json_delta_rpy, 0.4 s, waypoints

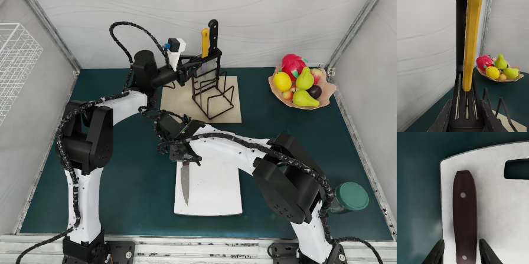R 307 63 28, 26 14 -96, 2 -99 -14, 41. L 577 20 204, 53 -85 0, -85 -53 0, 32. Camera 5 -10 712, 50 3 -87, 1 -100 -3

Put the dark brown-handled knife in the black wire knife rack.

{"right": {"position": {"x": -2.5, "y": -3.2, "z": -10.9}, "rotation": {"roll": -1.0, "pitch": 0.7, "yaw": -0.2}, "grip": 0.45}, "left": {"position": {"x": -0.6, "y": -0.2, "z": 0.3}, "rotation": {"roll": 0.0, "pitch": 0.2, "yaw": -0.1}, "grip": 0.00}}
